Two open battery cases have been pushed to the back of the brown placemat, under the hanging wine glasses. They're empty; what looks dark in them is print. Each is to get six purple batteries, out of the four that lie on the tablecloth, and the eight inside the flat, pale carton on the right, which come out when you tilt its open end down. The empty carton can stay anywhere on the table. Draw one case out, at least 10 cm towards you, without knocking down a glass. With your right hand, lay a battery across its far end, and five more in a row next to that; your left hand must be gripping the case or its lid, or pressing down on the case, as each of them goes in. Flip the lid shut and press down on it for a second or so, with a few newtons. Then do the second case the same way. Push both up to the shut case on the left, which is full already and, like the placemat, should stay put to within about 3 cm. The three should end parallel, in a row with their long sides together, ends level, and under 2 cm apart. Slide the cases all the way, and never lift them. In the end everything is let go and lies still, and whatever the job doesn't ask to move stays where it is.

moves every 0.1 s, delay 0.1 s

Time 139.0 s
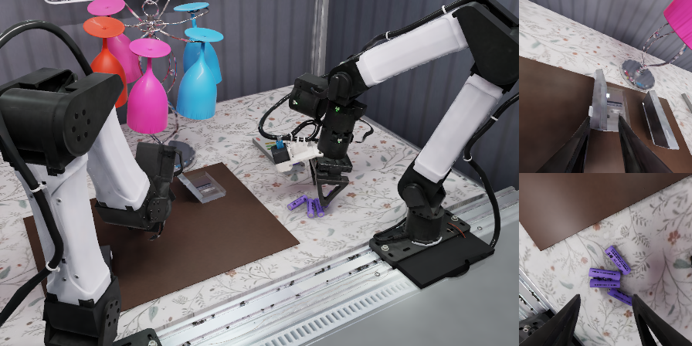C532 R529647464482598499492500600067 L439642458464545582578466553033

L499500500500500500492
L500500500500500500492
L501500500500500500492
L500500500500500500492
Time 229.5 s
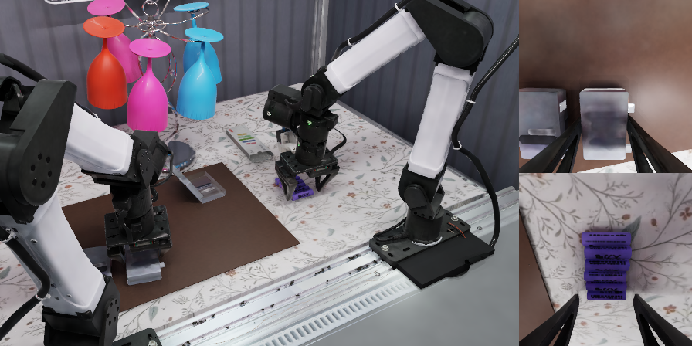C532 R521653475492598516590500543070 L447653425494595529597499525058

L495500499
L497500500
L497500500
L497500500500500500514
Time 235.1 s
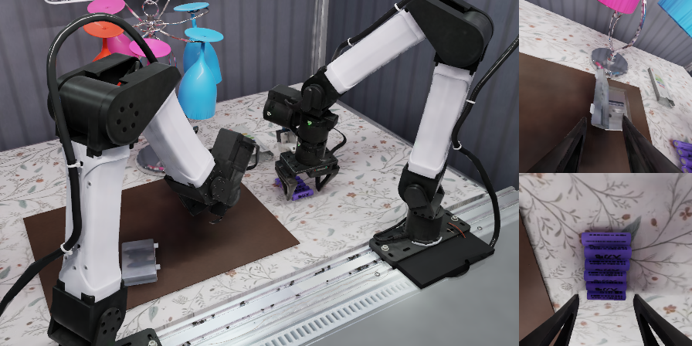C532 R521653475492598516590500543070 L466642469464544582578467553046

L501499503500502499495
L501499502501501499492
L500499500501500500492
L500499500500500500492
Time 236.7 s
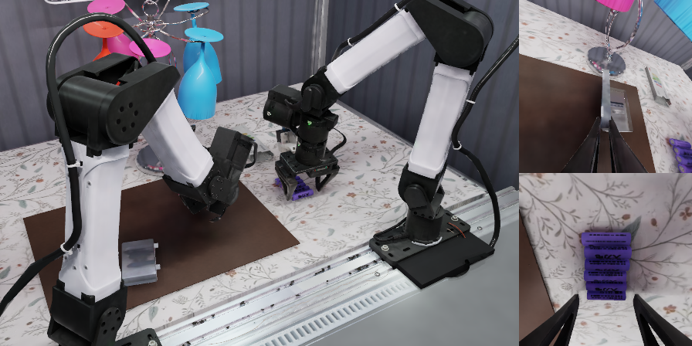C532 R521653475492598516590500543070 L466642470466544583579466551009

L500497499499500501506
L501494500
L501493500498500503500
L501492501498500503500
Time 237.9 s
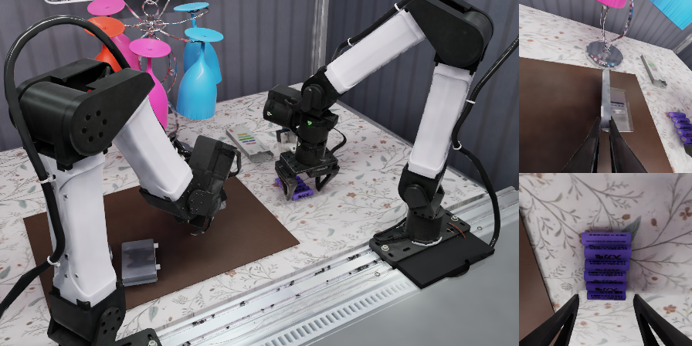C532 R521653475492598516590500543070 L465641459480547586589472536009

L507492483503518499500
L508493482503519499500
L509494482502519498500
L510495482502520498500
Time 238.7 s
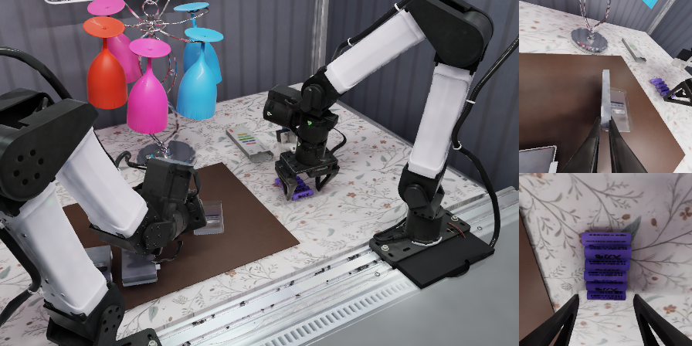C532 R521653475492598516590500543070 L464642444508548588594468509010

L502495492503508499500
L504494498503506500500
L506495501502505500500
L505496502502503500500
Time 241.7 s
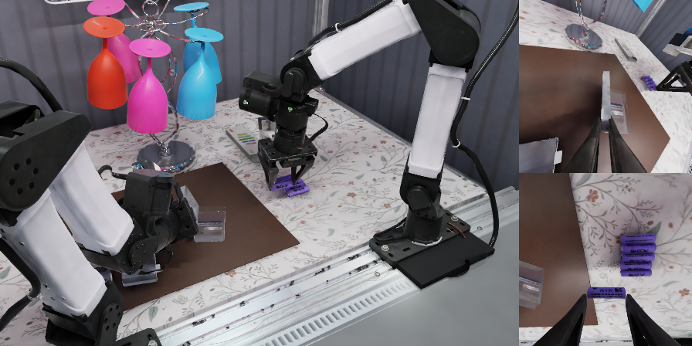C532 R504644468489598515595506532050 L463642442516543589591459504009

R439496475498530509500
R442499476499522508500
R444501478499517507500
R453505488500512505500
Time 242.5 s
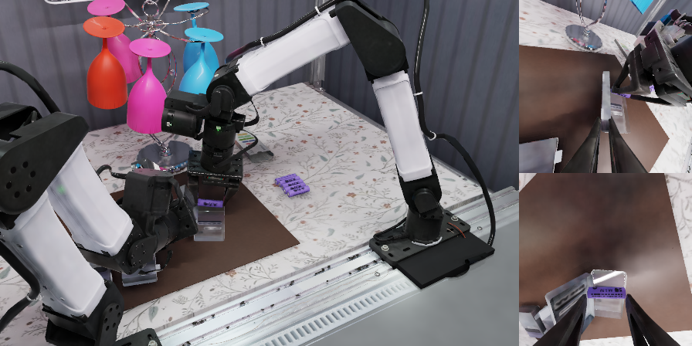C532 R474646457485598515599515504050 L463642442516543589591459504009

R498497502
R498497502
R498497502
R498498501
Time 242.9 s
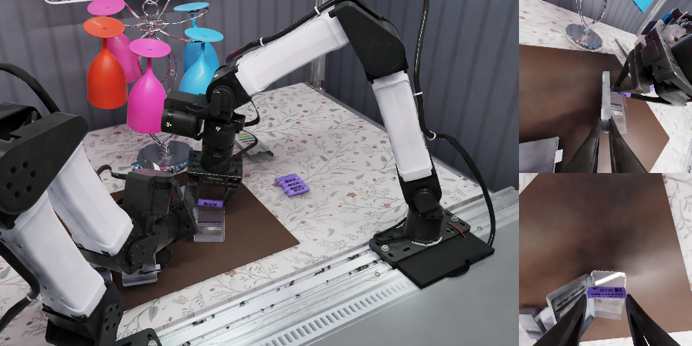C532 R474646458485597516599515504050 L463642442516543589591459504009

R498498500
R498498500
R498499500
hold
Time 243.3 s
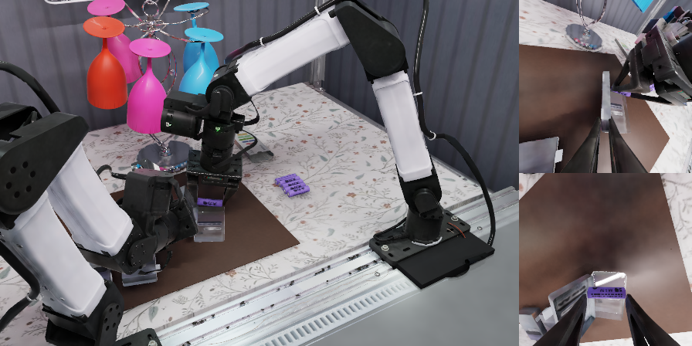C532 R474646458484597517599515504050 L463642442516543589591459504009

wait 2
R500505501
R500511502
R499515502
R500520501499500500500
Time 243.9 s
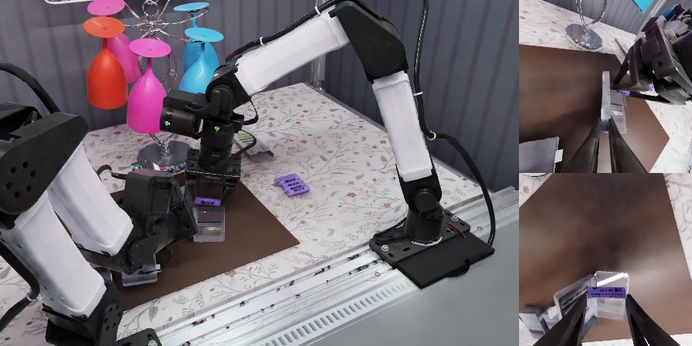C532 R472645458482597518598518504050 L463642442516543589591459504009

R505521501
R508520501
R508515502
R507511503
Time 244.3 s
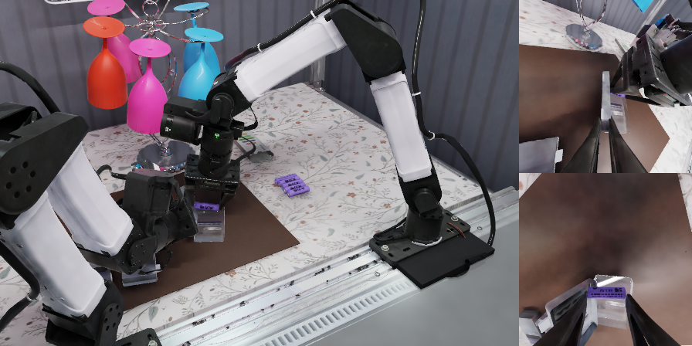C532 R472649458482597518598518504050 L463642442516543589591459504009

R507509505
R508508508499499497500
R510508507499499497500
R510508505499499497500
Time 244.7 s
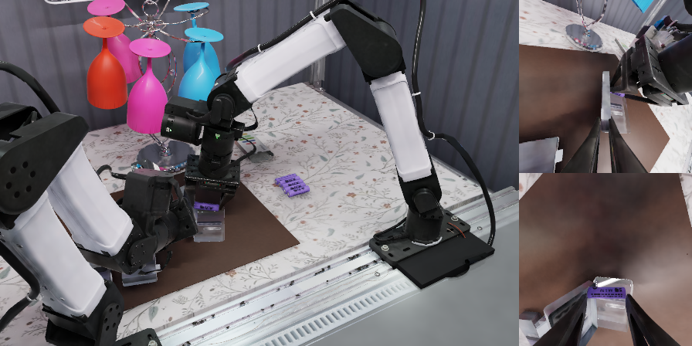C532 R472649460481597518598518504050 L463642442515543589591459504009

R509508502499499497500
R509508501499499497500
R509507502499499497514
R509507502499499497510
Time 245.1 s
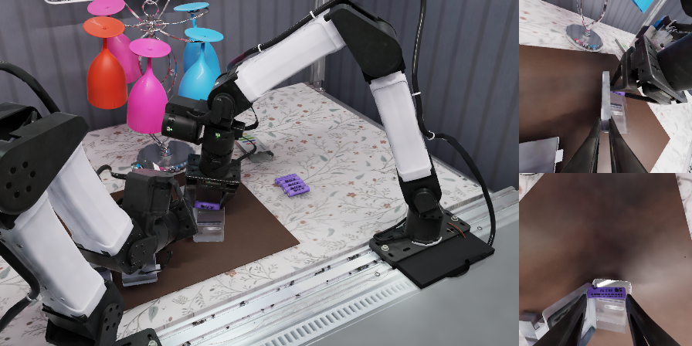C532 R473649460482597518598518504055 L463642442515543589591459504009

R507506501499500498505
R504504500
R502502499
hold
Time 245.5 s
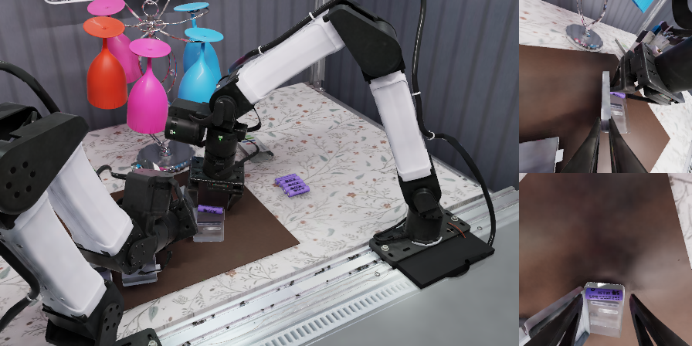C532 R475651460484597518599516504060 L463642442515543589591459504009

hold
R501498498
R504497498
R507493497
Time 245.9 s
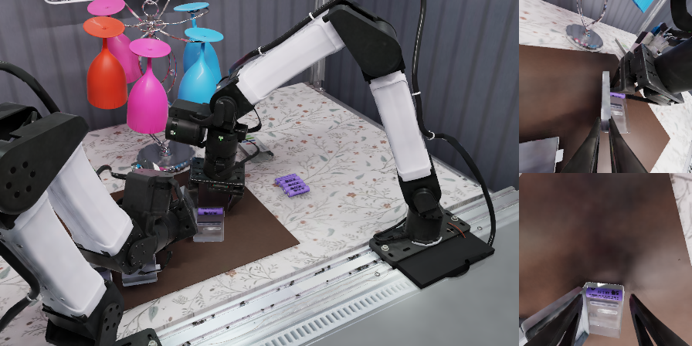C532 R475652460484597517599515504060 L463642442515543589591459504010

R508488496
R519475490
R530467484500500500500
R548470500500493497507
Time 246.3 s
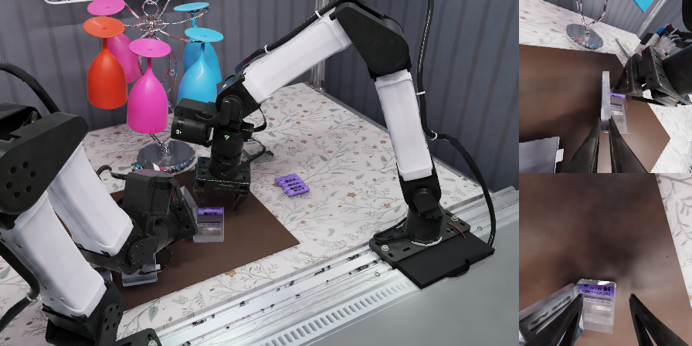C532 R481648459484597517599515504060 L463642441515544589591459504010

R557479517501486493507
R566492531503474489507
R566498539504465487500
R564503536503466488500
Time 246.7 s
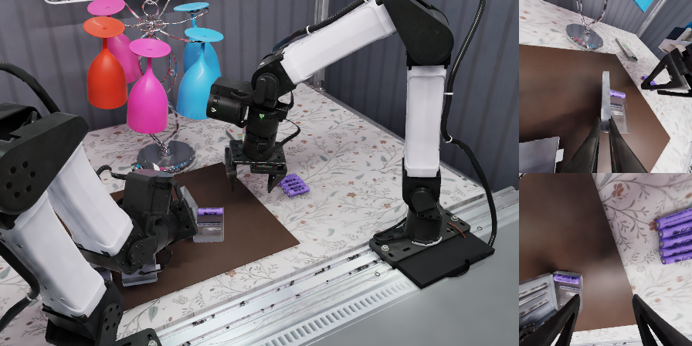C532 R500643467488598516598508520070 L463642441515544589591459504010

R561505534502471490500
R548509526502481493500
R534511520501488496500
R513512511502492500500
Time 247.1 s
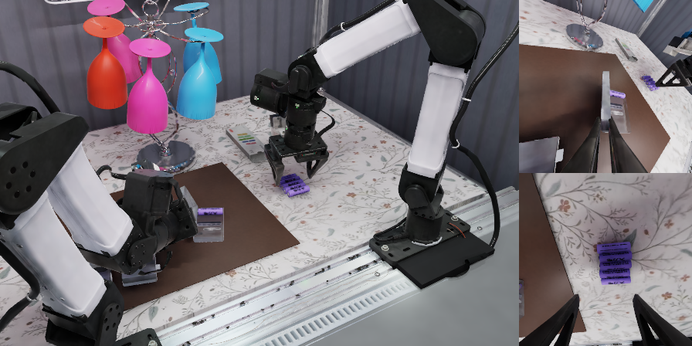C532 R519647478495599515593499536070 L463642441515544589591459504010

R499512506502494503500
R494511502502496504500
R494510501501498503500
R497510500500499501500
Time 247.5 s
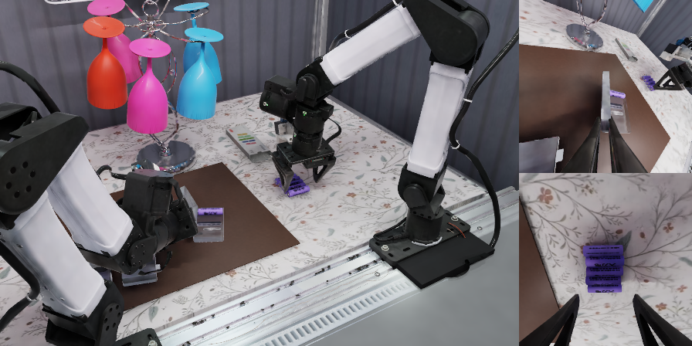C532 R520651479493598517591499541070 L463642441515544589591459504010

R499510499
R500508498
R500505498
R499502499
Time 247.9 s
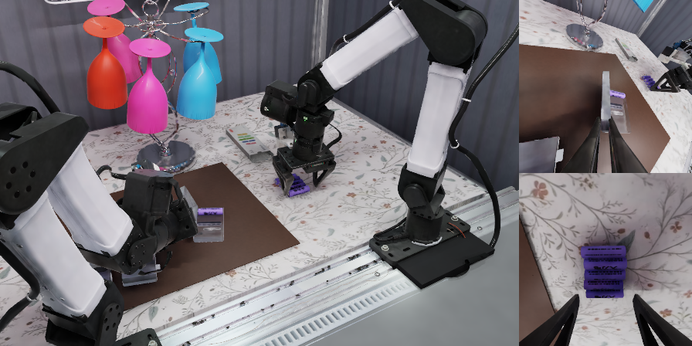C532 R520653478493598517591500541070 L463642441515544589591459504010

R499502499
R499502499
R499502499
hold
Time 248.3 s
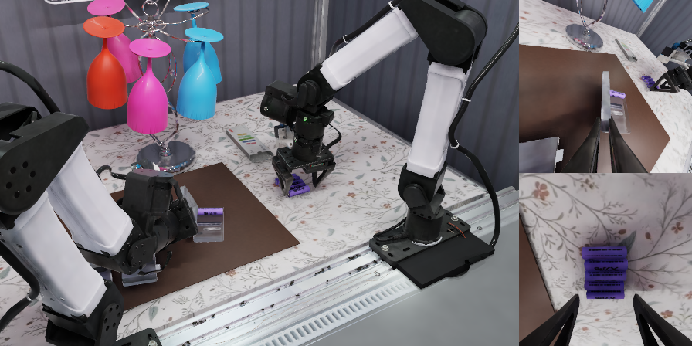C532 R520653478493598517591500541070 L463642442515543589591459504010

hold
hold
hold
R500500500500500499495
R500500500500500499495
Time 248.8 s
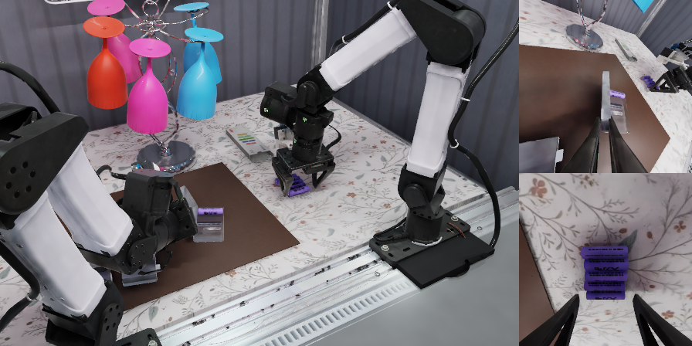C532 R520653478493598516591500541068 L463642442515543589591459504010

R500499500500500500492
R500498501500500500492
R500498501500500500492
R499498500500500500492
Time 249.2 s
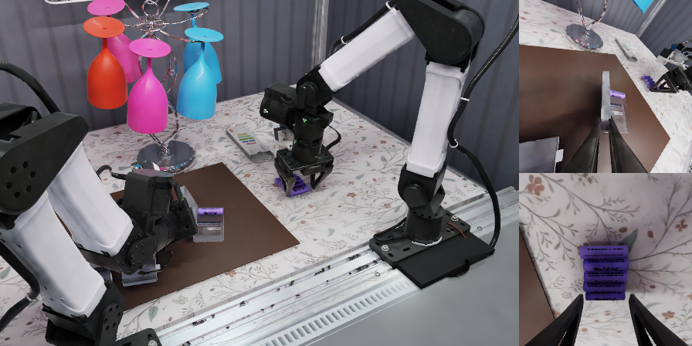C532 R520654478493599516591499541057 L463642442515543589591459504010

R499493500500500500492
R499488500500500500492
R501480500500500500492
R501473500500500500495
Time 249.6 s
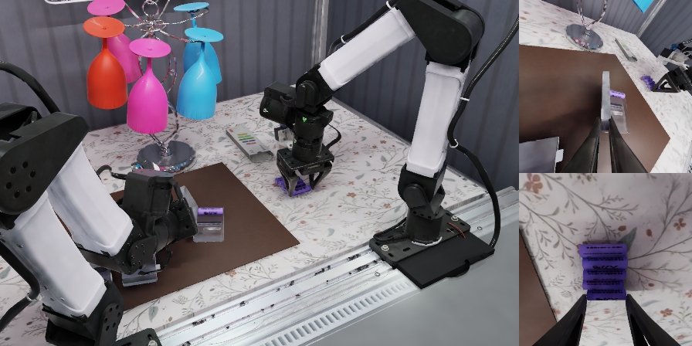C532 R520652478495599515591499541050 L463642442515543589591459504010

R481472487499506503495
R460476474499511505506
R444483463497522508500
R441489460495532509500
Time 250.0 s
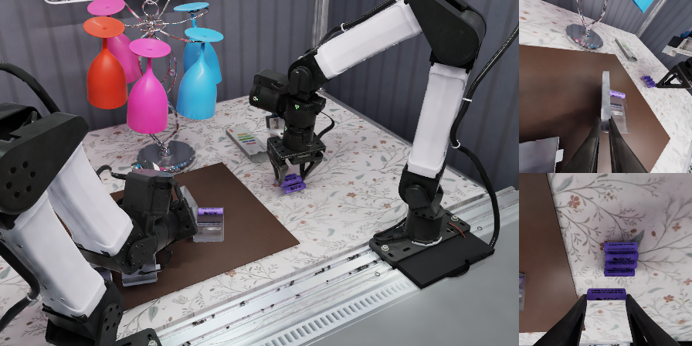C532 R509644471490598515592504538050 L463642442515543589591459504010

R444494462495534509500
R443495463496531509500
R443498466497523507500
R444501470498517506500
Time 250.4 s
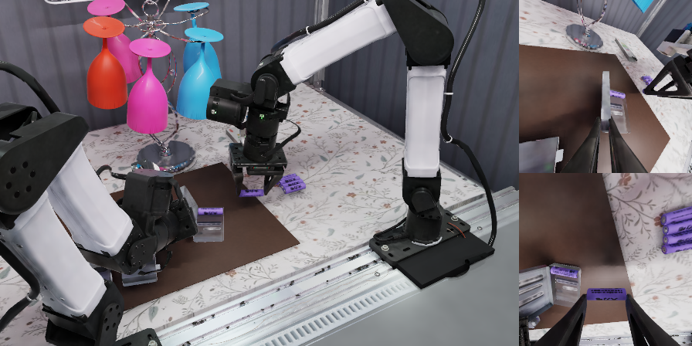C532 R489643458486598513598512515050 L463642442515543589591459504010

R453504484500512504500
R462507494501509503500
R478504503502507502500
R488501505502505501500
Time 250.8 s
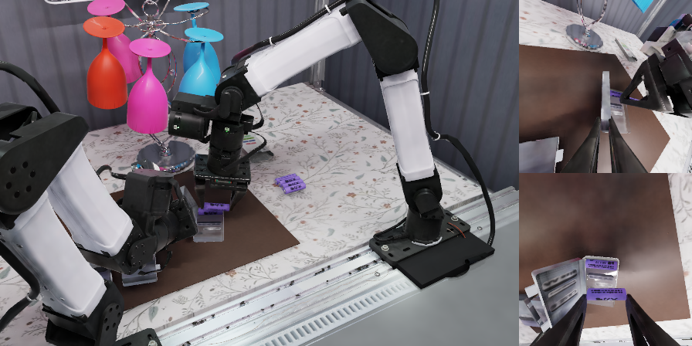C532 R476646452485598512599515507050 L463642442515543589591459504010

R494498505502503501500
R495497505502502501500
R497498505503502501500
R498499504502502500500
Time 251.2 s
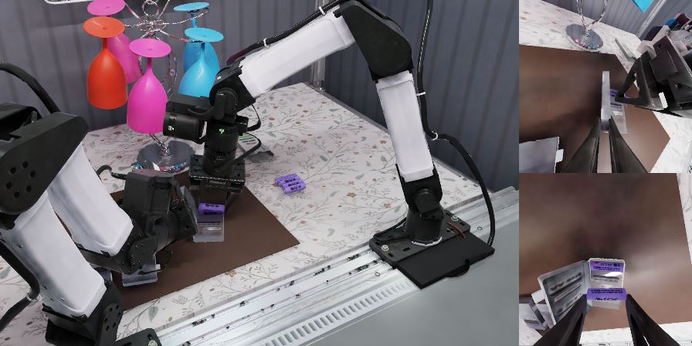C532 R475646453484598512599516505050 L463642442515543589591459504010

R498499504
R498499503
hold
hold
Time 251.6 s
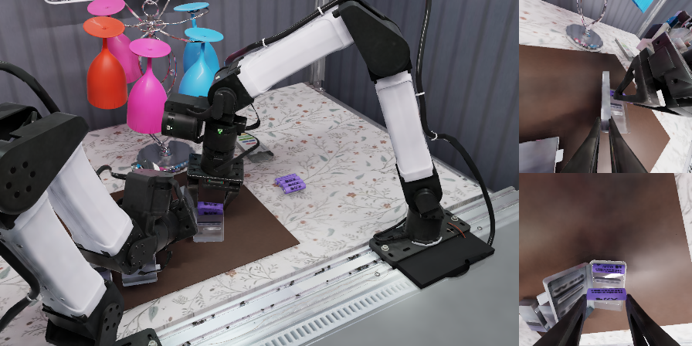C532 R475645453484598514599516504050 L463642442515543589591459504010

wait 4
R498506501500499500500
R496511503500497500500
R494514503500498501500
R493515502500498502500
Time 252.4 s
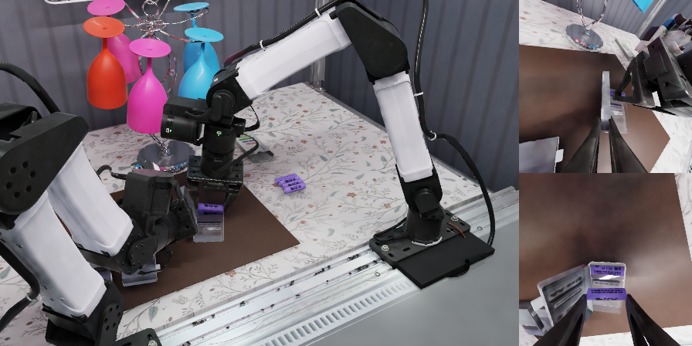C532 R474648454485598514599514505050 L463642442515543589591459504010

R496512502
R501511501
R504510503
R505508504
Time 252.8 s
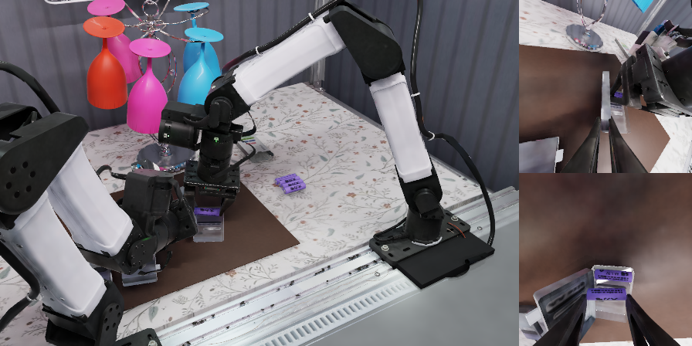C532 R473650454483598514599516505050 L463642442515543589591459504010

R504505508
R505504511
R506504509
R506503505
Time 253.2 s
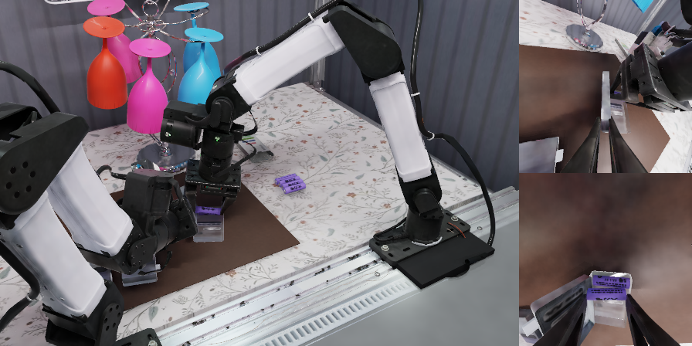C532 R473650456483598514599516504050 L463642442515543589591459504010

R506503502
R506503502
R506503502500498499514
R505503502500499499510
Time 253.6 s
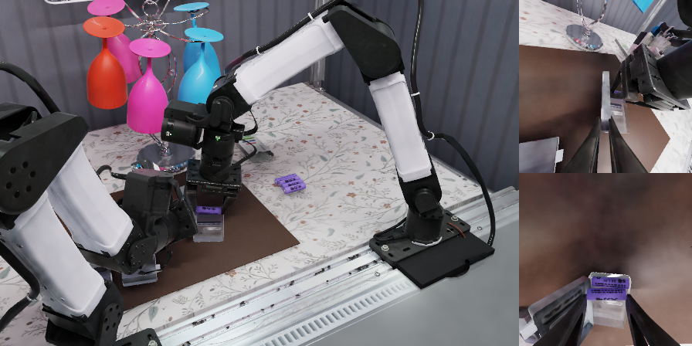C532 R473650456483598514599516505055 L463642442515543589591459504010

R505503502500499500505
R504502501
R502500500
R498496500
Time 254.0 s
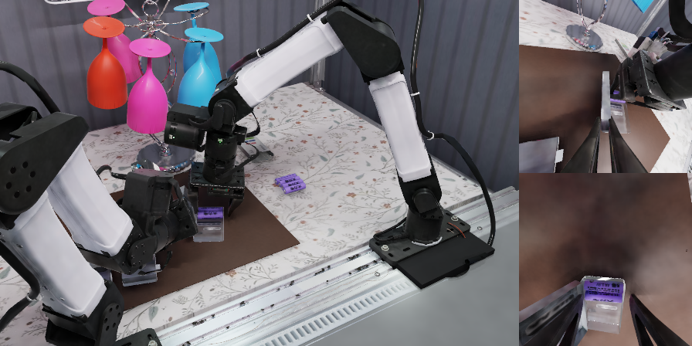C532 R475652457485598514599514506061 L463642442515543589591459504010

R498495500
R500494499
R503493498
R506491498
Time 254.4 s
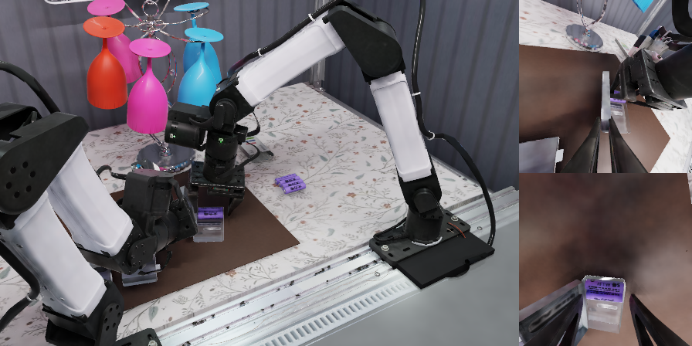C532 R475651457483598514599516506060 L463642442515543589591459504010

R509490497
R521483496500501499500
R534477496499502497500
R549480512501495494506
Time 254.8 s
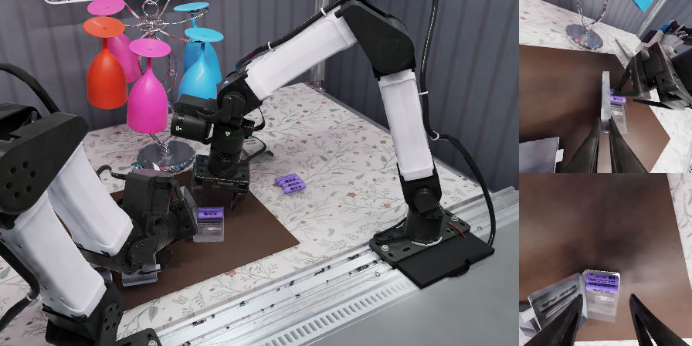C532 R479646457482597514598518506060 L463642442515543589591459504010

R558486529502488491506
R565498542504475487508
R566505543505463485505
R563510538504464486500
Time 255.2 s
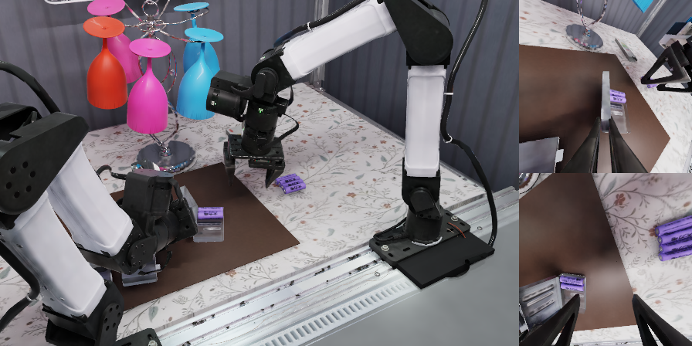C532 R498642470487598517598510520070 L463642442515543589591459504010

R560512536502470488500
R545514528501480492500
R530516521500488496500
R510517510500491499500
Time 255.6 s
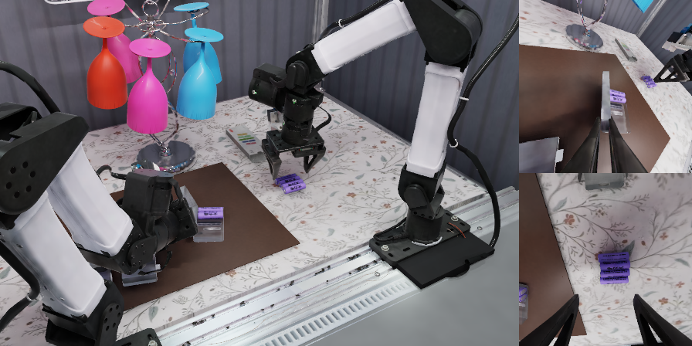C532 R517646482494598518593499537070 L463642442515543589591459504010

R499517503500494501500
R494516499499495502500
R496517497498498501500
R499517496497499499500
